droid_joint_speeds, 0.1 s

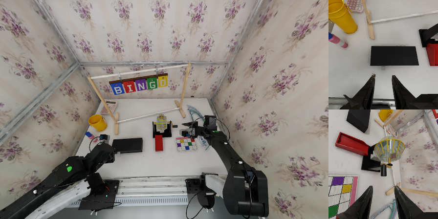R joints -4 72 41 -18 -49 -97, 308 -200 165, 49 72 -50, 69 3 72, 45. L joints -46 36 38 -63 -28 -42, 166 245 152, 64 2 -77, 5 -100 2, 36. Camera -56 -60 791, 64 -2 -77, -2 -100 1

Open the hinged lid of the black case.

[0.00, 0.00, 0.00, 0.00, 0.00, 0.00, 0.51, -0.04, -0.06, -0.04, -0.06, 0.03, -0.08, 0.62]
